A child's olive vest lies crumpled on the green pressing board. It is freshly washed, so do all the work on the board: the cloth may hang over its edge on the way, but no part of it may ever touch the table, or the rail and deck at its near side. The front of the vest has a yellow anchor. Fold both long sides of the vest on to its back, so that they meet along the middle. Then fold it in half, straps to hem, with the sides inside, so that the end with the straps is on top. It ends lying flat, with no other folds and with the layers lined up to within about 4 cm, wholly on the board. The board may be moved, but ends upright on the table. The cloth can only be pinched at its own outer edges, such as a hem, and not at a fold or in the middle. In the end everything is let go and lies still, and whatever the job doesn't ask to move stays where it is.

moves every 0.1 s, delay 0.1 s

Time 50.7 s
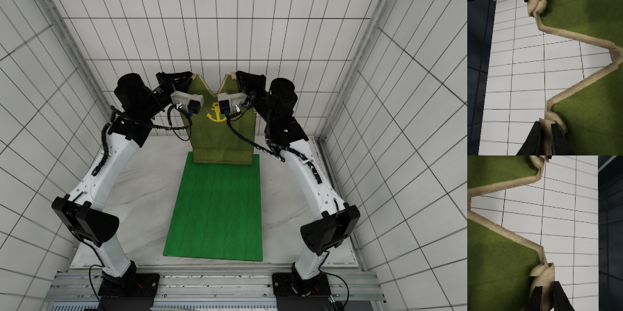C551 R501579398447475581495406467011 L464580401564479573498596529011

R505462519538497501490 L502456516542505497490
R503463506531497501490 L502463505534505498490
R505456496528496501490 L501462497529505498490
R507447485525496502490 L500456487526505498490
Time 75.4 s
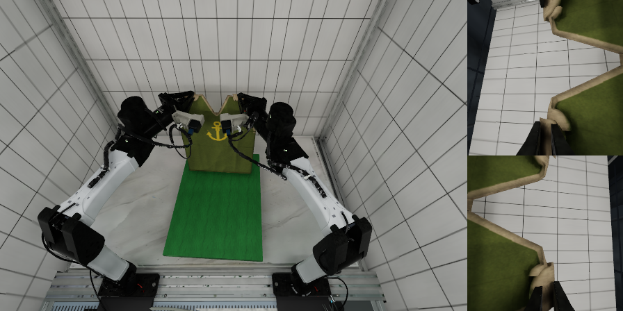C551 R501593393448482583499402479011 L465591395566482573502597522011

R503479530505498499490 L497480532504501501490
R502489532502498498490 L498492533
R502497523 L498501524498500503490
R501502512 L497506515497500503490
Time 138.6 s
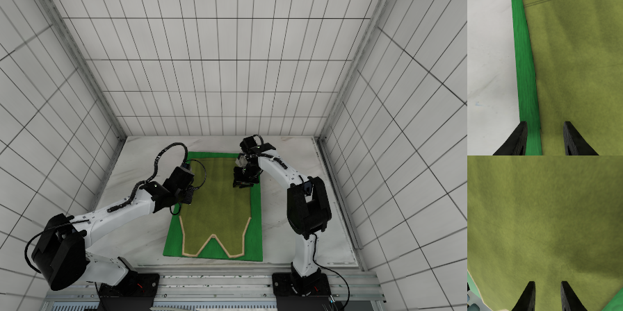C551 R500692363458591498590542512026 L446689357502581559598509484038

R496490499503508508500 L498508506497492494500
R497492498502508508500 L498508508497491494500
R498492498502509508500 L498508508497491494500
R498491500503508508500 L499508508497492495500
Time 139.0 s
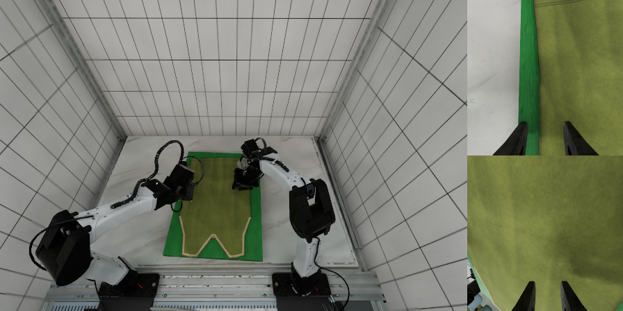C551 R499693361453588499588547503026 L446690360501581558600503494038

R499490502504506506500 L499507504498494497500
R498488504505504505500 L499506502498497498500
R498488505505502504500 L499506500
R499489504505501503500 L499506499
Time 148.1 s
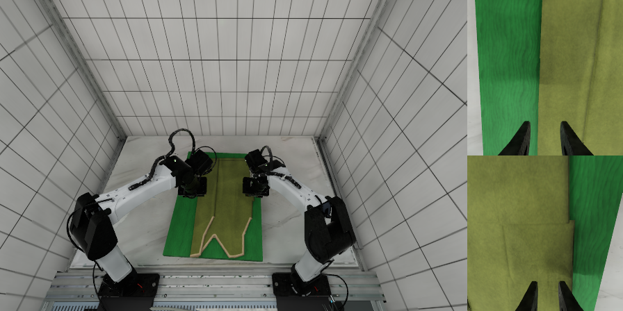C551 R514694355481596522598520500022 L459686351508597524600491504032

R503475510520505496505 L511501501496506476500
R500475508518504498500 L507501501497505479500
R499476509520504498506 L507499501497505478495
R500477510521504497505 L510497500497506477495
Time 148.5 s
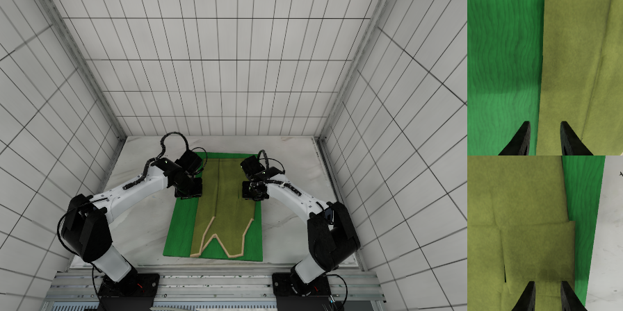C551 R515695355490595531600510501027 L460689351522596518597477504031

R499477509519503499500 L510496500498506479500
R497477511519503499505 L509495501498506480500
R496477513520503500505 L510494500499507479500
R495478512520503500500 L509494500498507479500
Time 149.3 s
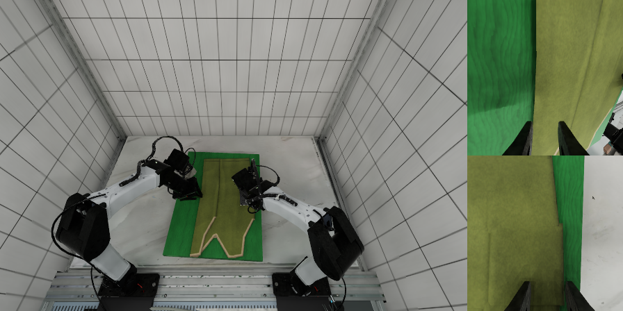C551 R517697356507586550600491501035 L462691350548587506587451505027

R494480507507502508500 L503494502504503494500
R493480506506501509500 L503494503504503495500
R494481506506501508500 L502495502503502496500
R495484505505501507500 L502494502503501497500
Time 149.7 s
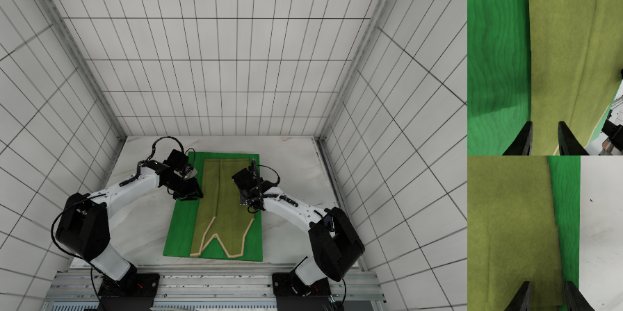C551 R517694357505584553600494500035 L462691350551586506586449502027

R496491503502500505500 L501495501502501498500
R497497501 L500497500
R497500500
R497500500
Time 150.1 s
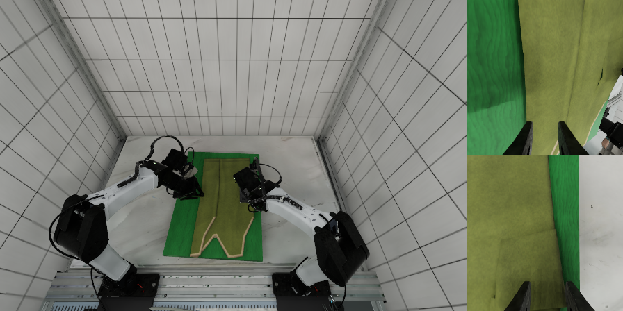C551 R516692357502583555600498500035 L463690350553584507585447500027

R498499500
hold
hold
hold
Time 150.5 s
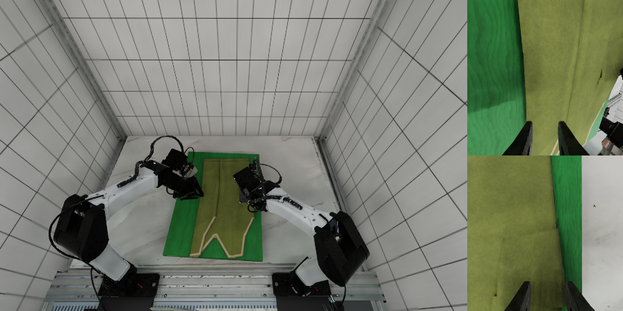C551 R515692357501584555600499500035 L463690350553584507585447500027

hold
hold
hold
hold
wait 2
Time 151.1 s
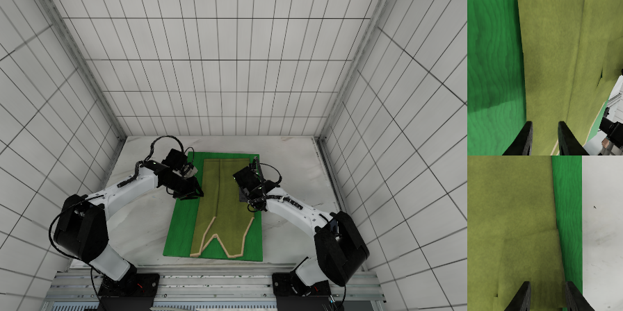C551 R515692357501583555600499500035 L463690350553584507585447500027

R498501501
R495500502
R493500503
R493503504
R492505502
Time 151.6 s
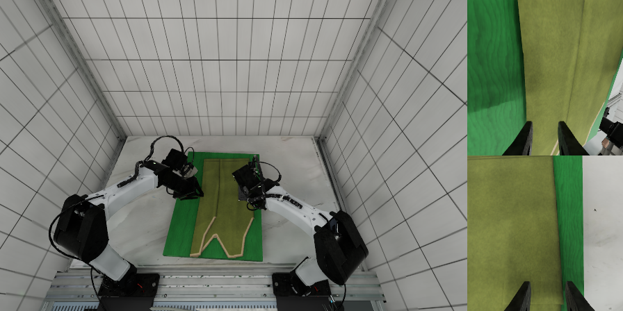C551 R514690359500583556600500500035 L463690350553584507585447500027

R492505501
R495504500
R498504499
R500504499
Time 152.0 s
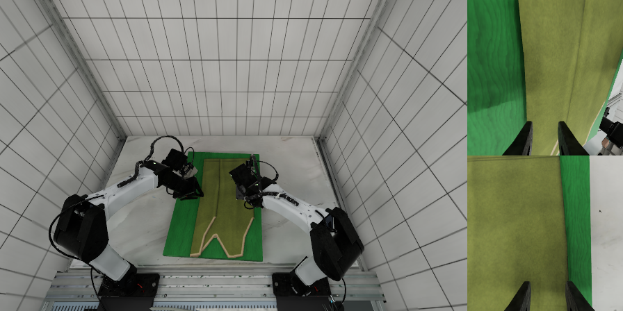C551 R512690359500583555600500500035 L463690350553584507585447501027

R500504499
R500505499
R500504499
R500504499
R501502500
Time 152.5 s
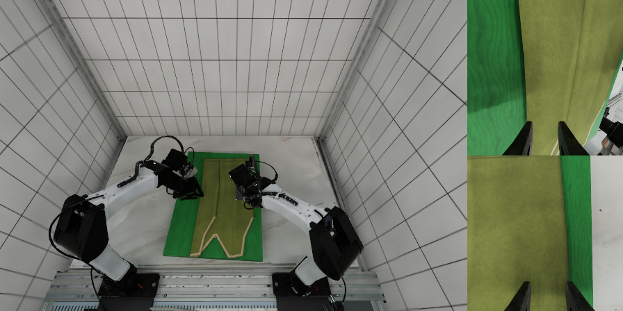C551 R511691359500584555600500500035 L463690350553584507585447501027

hold
hold
hold
hold
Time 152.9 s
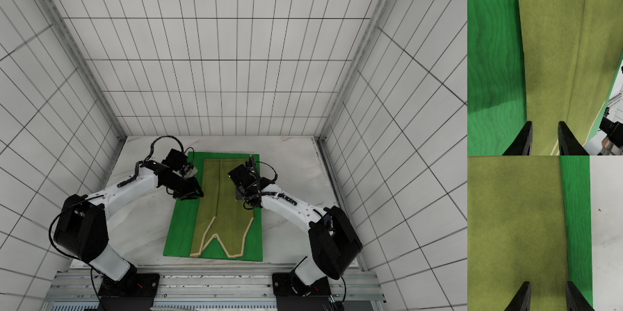C551 R512691359501583555600499499035 L463690350553585507585447501027

R511501501500500500496 L503504504495504495486
R520502503 L505507506491507490486
R520502502 L506507505491508490493
R516505501 L510511501490511488494
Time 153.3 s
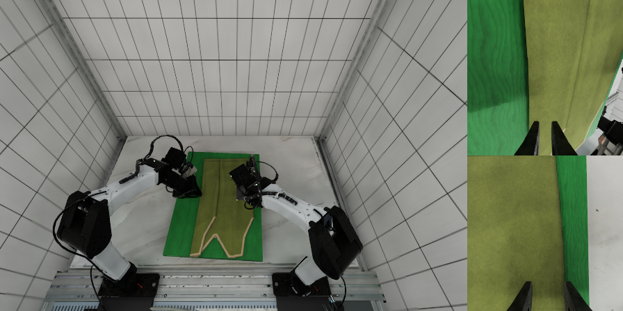C551 R516693360504584554600497498032 L462692353556583501583444503014

R507505500501497502500 L513511496490512487494
R504507499501497503500 L514510498491512486500
R503508500501498503500 L511509497492510488496
R501507500502498503500 L510504496495508491500
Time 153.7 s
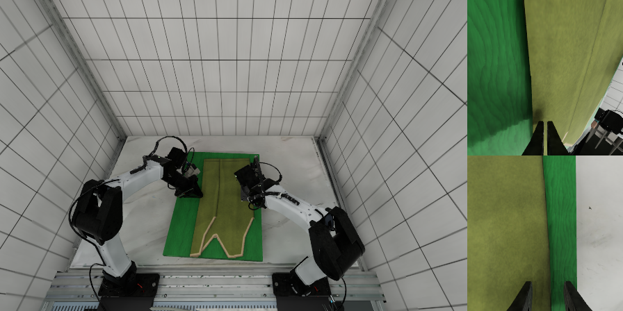C551 R518695359505584554600496498032 L464697353563577489578437502000

R499506501502498504500 L509501496497506492500
R499507501502498503500 L507503496497505494500
R499508501501498503500 L507505497496505494500
R499509500501498503500 L506506497496504495500
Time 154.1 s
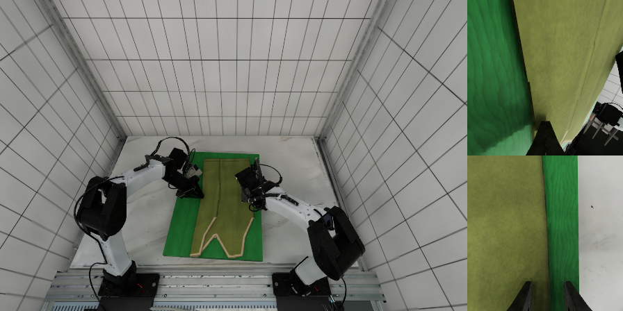C551 R518697360503583555600497499032 L465697353566574486575433500000

R500509499 L505506497496504496500
R500509498499498502495 L503506497497503497500
R500509497498498502495 L502506498497502498500
R501509497498498501500 L501506498497502499500
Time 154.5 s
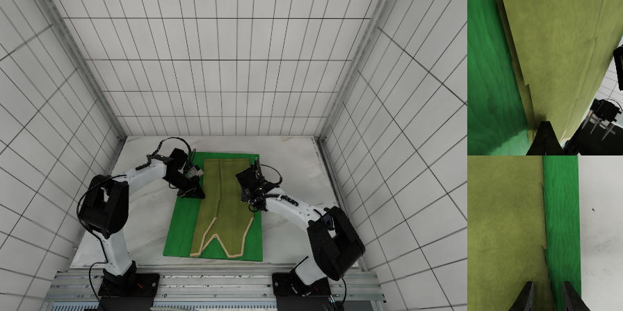C551 R517697361503582557600498498029 L466697353567572484573432499000

R502509496 L501506498497502499500
R502509496 L502506498497502499500
R502509496 L501505498
R502508496497499501500 L500505498
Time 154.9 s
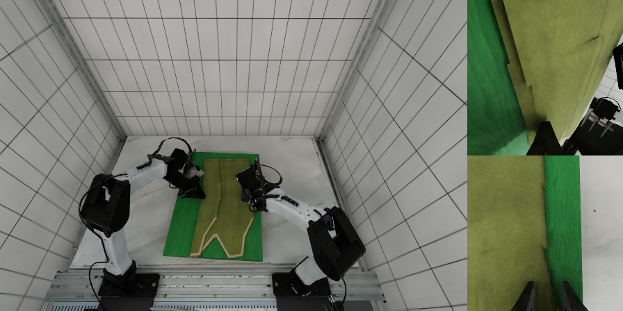C551 R517697361502582558600499499027 L466697352569570482571430499000

R502508495497499500500 L499504499
R502508495497499500500 L498503499
R502508495497499500500 L498503499
R502508495497499500500 L498503499
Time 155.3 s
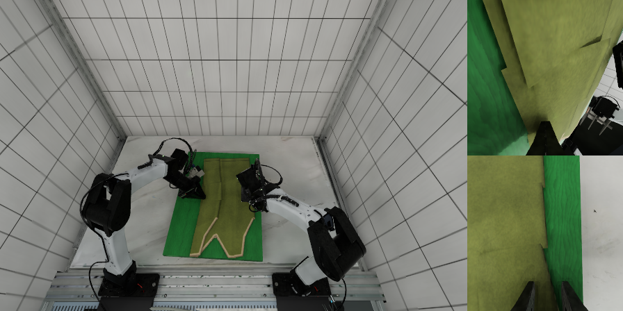C551 R517697361501582558600499499027 L467698352569570481571430499000

R502508495496499500473 L498503500
R502508495496499499473 L499503500
R503509494496500499488 L499503500
R503508494496500498489 L499503500
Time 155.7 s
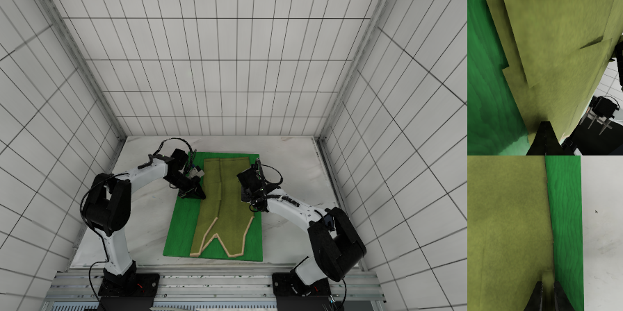C551 R517697361500581558600500500012 L467698352569570481571430499000

R502508494496500498489 L499502500
R503508494497500498489 L499502499
R503508494497500498490
R503508494497500498490
R502507495497500499490
R502507495497500499490
R502507495497500499490
R503507495497500498490
R503507496497500498490
R502507496497500498490
R502507496497500499490
R502506496
R502506496
R502506496
R502506496
R503507496 L500503499
R502506496 L499505499
R501498496 L499504499
R501489496497500498490 L499504500
R500480496497500498490 L499504500
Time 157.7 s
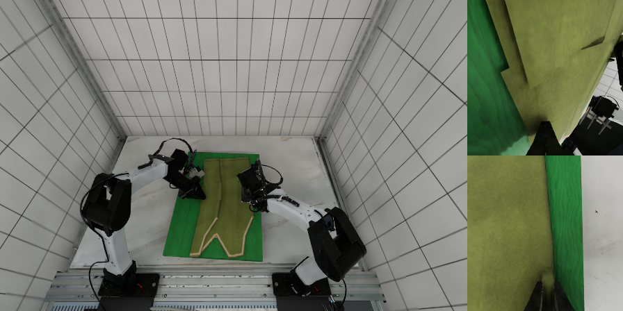C551 R517697361500582557600500500012 L467698352569570481571429500000

R499472496 L499504500
R492461498500500498490 L499504500
R484449503503500498490 L499504500
R482448508506501499490 L499504500
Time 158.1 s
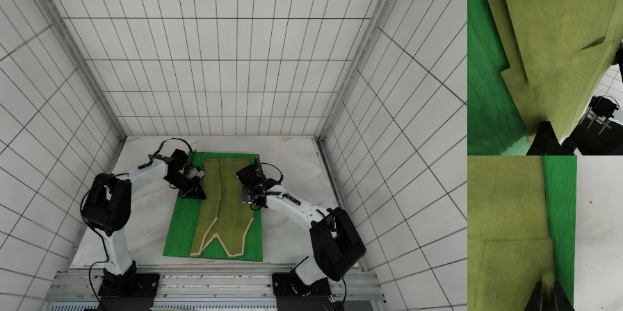C551 R517693358504587549600495501012 L467698352569570481571429500000

R477448509508501496490 L499504500
R476450507508502492490 L499504500
R478455508508503492490 L499504500
R473457508509503491490 L499504500
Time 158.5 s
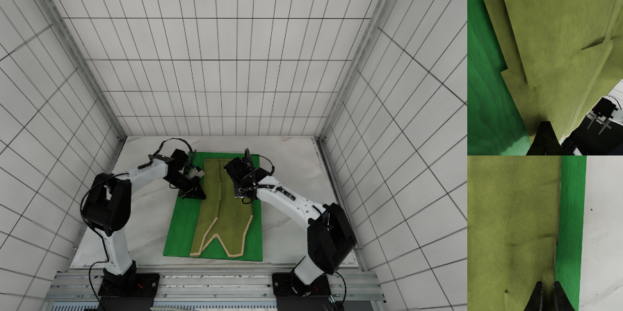C551 R508683358508587549599488504012 L467698352569570481571429500000

R471462507509504488490 L499504500
R472466507509503489490 L499504500
R469474506509503488490 L499504500
R470482504508503486490 L499504500
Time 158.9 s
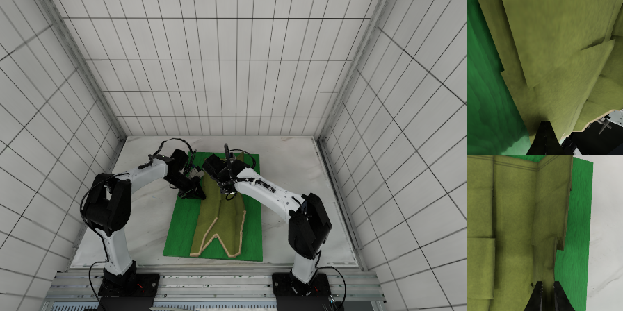C551 R500679359518585550597476504012 L467698352569570481571429500000

R472484505509503487490 L499504500
R473494503508503487490 L499504500
R477501503508503487490 L499504500
R481497505510503490490 L499504500
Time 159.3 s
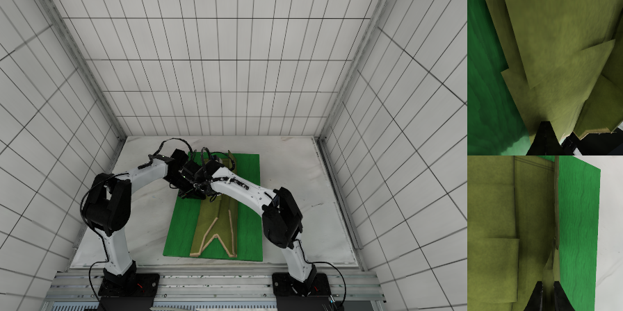C551 R488684359533580550591460505012 L467698352569570481571429500000

R489489506510502494531 L499504500
R495482505509502500531 L499504500
R495479506509502503524 L499504500
R494478507509501504500 L499504500
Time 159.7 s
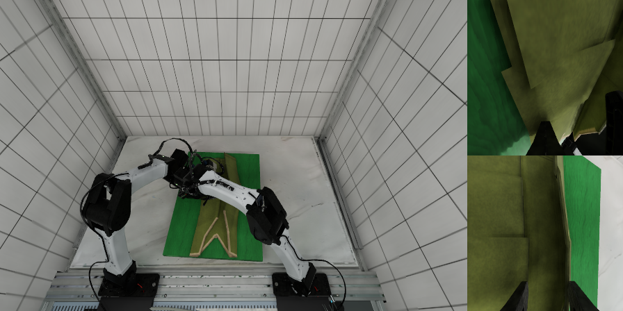C551 R487687359540577550588452504041 L467698352569570481571429500000

R494478508509501504500 L499504500
R493478508509500504500 L499504500
R494480507509500503500 L499504500
R493474490507498503500 L498485497501500502514
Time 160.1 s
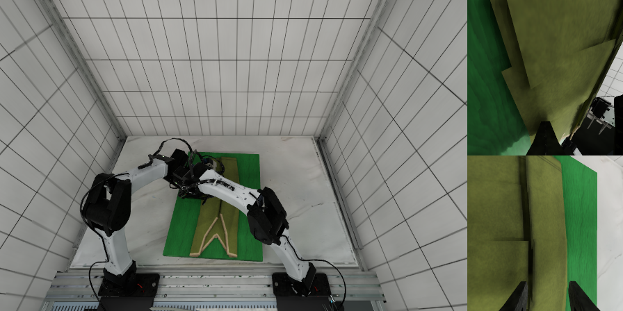C551 R486684360539576553589454501041 L467698352569570481571429500000

R491467474506496503500 L497466495503501503505
R498471467506488506500 L492461486507504506500
R508475467507483508500 L490459479512506507500
R518483474507479510500 L493456476518509503508
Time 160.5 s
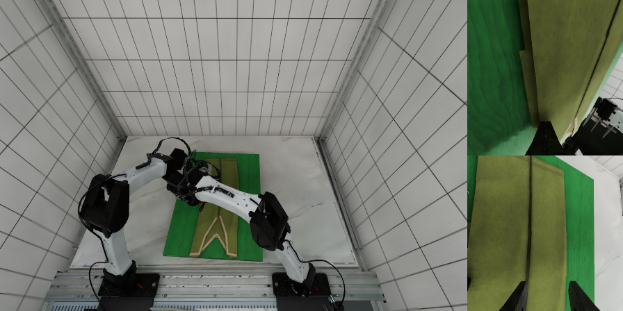C551 R484680352534574558588454507041 L463697350562576481577436500001

R509488483508477513500 L496459472521512501508
R502494487508475513500 L498468471522514500507
R495497485508474514500 L499474473522514500500
R492499481507472514500 L501478475524515498500
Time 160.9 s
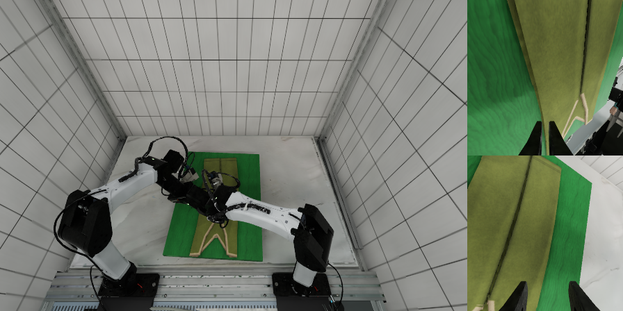C551 R494678343517572567588458522041 L459690341553584487582445483009

R490498477506472516500 L503478478526515496500
R489499475505471516500 L505478481527516494505
R488500473504471517500 L506478482528517493505
R488502472503470516500 L508479483529518491506
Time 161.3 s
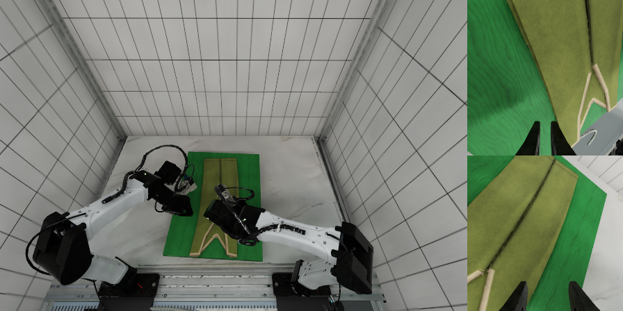C551 R498680335494569572584465541041 L455690330547588495581455464013

R488503470502470516500 L509480483529518489500
R487502469502470516500 L510479483529519487505
R487503468501470517500 L512479484529520486500
R486503467501470517500 L513478484529520484505
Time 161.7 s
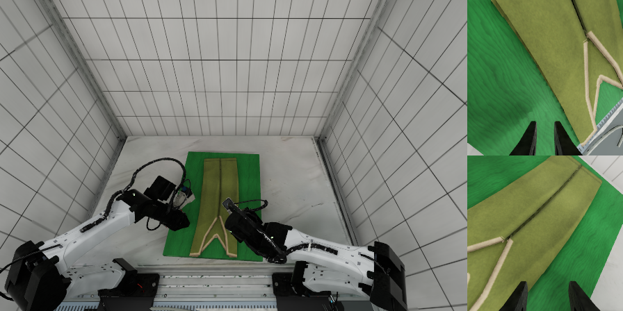C551 R501683325466566567574475562041 L453692320549587508573465441021

R487503467501470516500 L514478483529521483500
R487502467500471516496 L515478483528521482505
R488501467500471516500 L517477483527522481500
R489501467499472515500 L518477482526523480500
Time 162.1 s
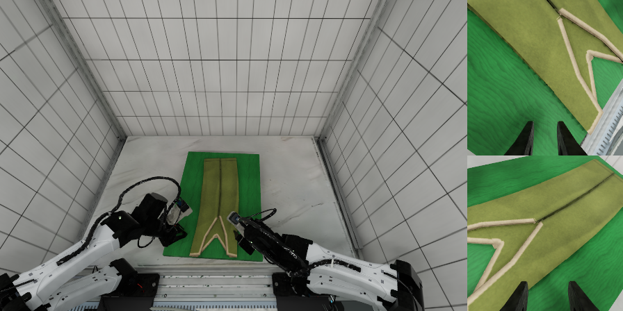C551 R501687317446562557561482577040 L452693313556581516561473426026

R489501466499472515500 L519477481525523479500
R489500464499472515500 L520476478524525477505
R490500464499472514500 L521475477522525476505
R490497472499478512500 L521473483518521479500
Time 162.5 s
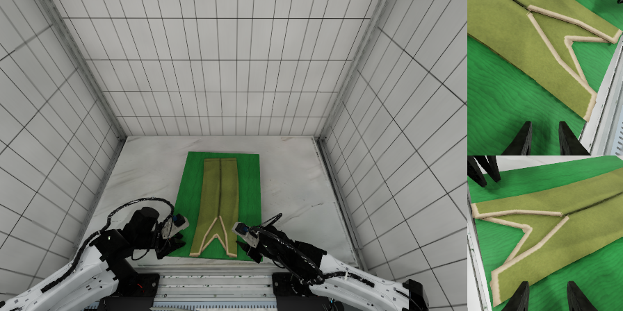C551 R502689307427555541544491589038 L451695306567571521544484412031

R491498474499479510500 L520472483516521479500
R492501474498480509500 L520473483515521479500
R494501474498481509500 L518475481515520479500
R494499478499484508500 L517473485513517481500
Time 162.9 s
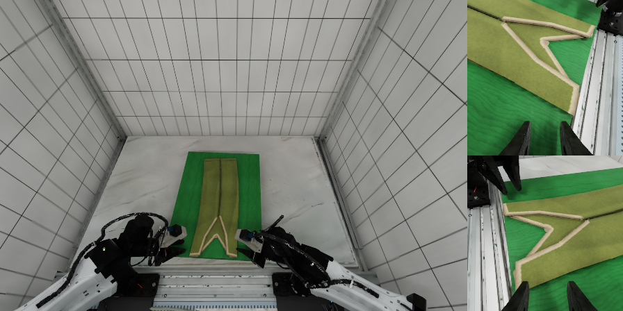C551 R502689302419551530533496594038 L453696302576562517531488406031

R494498480500485507500 L516471488512516482506
R495499482500486507500 L515471489512515482506
R495499483500486507500 L514472488512515482500
R496499483500487507500 L514473487512515482500
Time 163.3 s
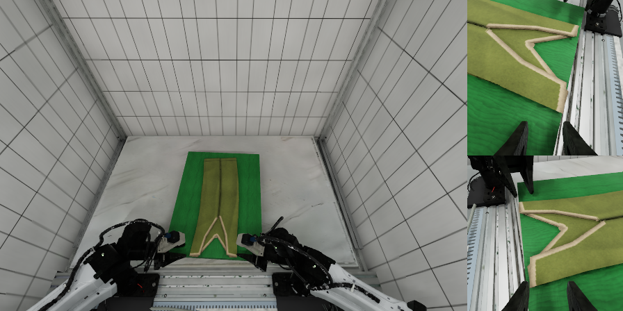C551 R502690299416549522525499597038 L454697299581557515524491403037

R495498482500486507500 L514472486512516482500
R496498483500487507500 L513472488512515483500
R496498486500489506500 L512471490511513485500
R496497489501491505500 L511471492509511486500
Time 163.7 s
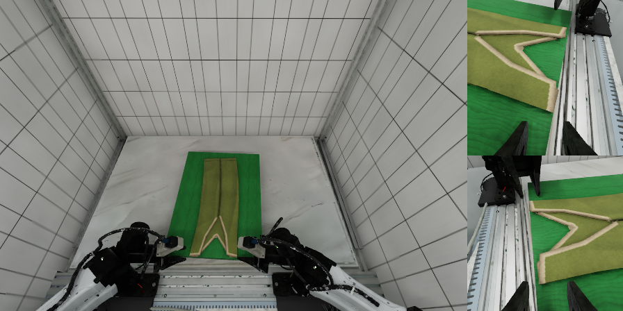C551 R502691296413547516519501598038 L455697297584552511517494402037

R495496491502492505500 L511471494508510487500
R495496492502494505500 L511472495508509488500
R495496493502494505500 L511473495508508488500
R496496494502495505500 L510473495508508488500
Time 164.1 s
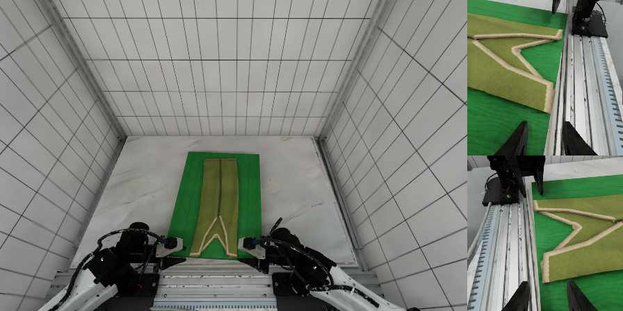C551 R502691296413547515518502598038 L455696297585551511516494401037

R496495495502495505500 L509476495507508490500
R496493496502496504500 L507482494504507492500
R497494498502497503500 L505487495502505495500
R498496500 L503490497501503497500
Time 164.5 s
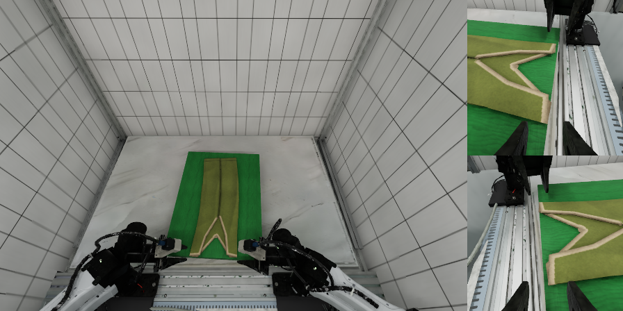C551 R501690294411544511513501599038 L457692296590543508510499400037

R499498500 L501493499
L501495500
L500497500
R501501502
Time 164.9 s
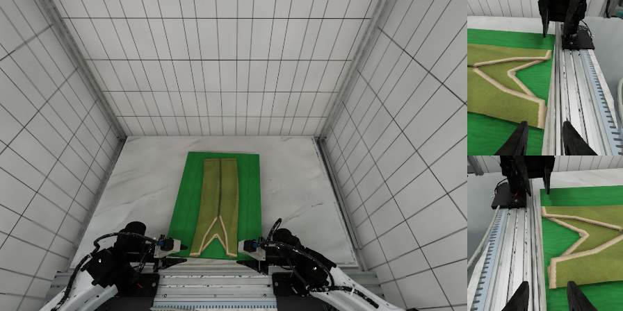C551 R500690294410543511512500599038 L458690295591542507508500400037

R501501501
hold
L499502501
L499502501
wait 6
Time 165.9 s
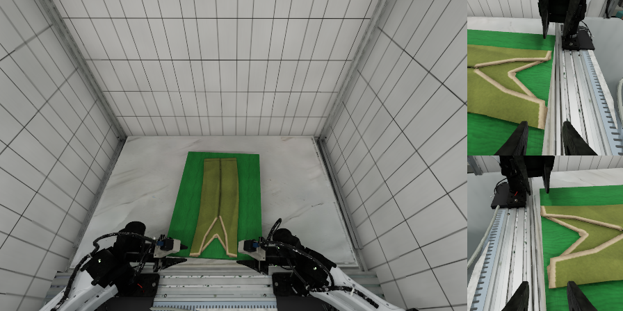C551 R500690294410543511512500599038 L458690295591542507508500400037

hold
hold
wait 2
R494503503500499500492 L508504502500503500495
R489505505500498500492 L514506503500505500495
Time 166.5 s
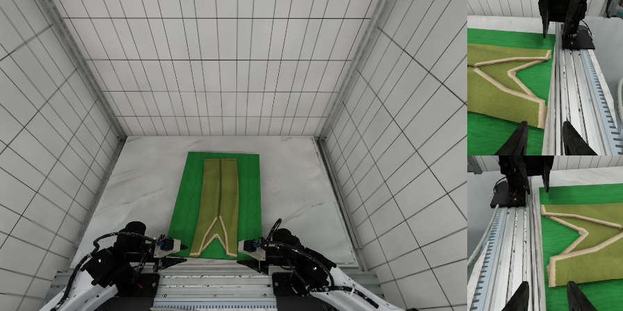C551 R501690294411544511512500599037 L458690295590542507508499400036

R486507506500497501500 L518507504501507499500
R486504506501497503500 L517503504503507497500
R490503503503497504500 L512503504505505496500
R492501501503497505500 L508504501505504495500
